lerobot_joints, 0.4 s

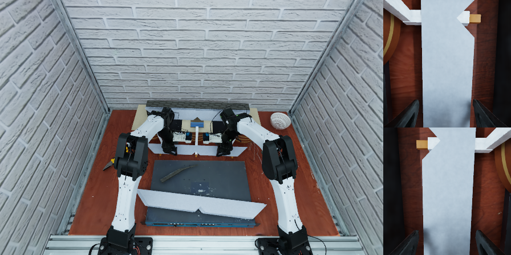R joints 22 134 112 -61 -18 -67, 430 -80 43, 0 33 -94, 100 -2 0, 71. L joints -14 134 110 -63 18 77, 438 137 38, -2 -33 -95, -100 3 1, 70. Camera -118 64 890, 63 -1 -78, 0 -100 1
{"right_j1.pos": 21.7, "right_j2.pos": 133.8, "right_j3.pos": 111.6, "right_j4.pos": -60.5, "right_j5.pos": -17.6, "right_j6.pos": -66.8, "right_grip.pos": 77, "left_j1.pos": -14.4, "left_j2.pos": 133.9, "left_j3.pos": 110.4, "left_j4.pos": -63.1, "left_j5.pos": 18.3, "left_j6.pos": 76.6, "left_grip.pos": 76}

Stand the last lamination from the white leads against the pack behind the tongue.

{"right_j1.pos": 21.7, "right_j2.pos": 135.0, "right_j3.pos": 112.1, "right_j4.pos": -60.8, "right_j5.pos": -17.6, "right_j6.pos": -66.8, "right_grip.pos": 75, "left_j1.pos": -14.4, "left_j2.pos": 133.7, "left_j3.pos": 109.8, "left_j4.pos": -62.8, "left_j5.pos": 18.0, "left_j6.pos": 76.6, "left_grip.pos": 76}
